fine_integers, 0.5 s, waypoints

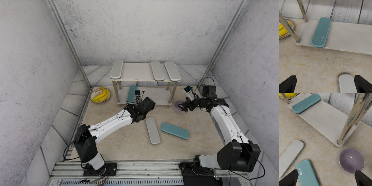R 359 -247 253, 56 48 -67, 64 -77 -2, 94. L 339 70 246, 79 10 -61, 13 -99 1, 93. Camera -126 64 900, 66 -1 -75, 0 -100 1
35932,-24694,25272,-24858,-8796,-10846,9377,33931,7038,24561,-27698,-1816,-13634,9332

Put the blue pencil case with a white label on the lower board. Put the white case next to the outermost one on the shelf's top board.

25881,-27478,10275,-21337,-13664,-9328,9382,23045,-2765,9895,-26615,-2297,-14645,9412
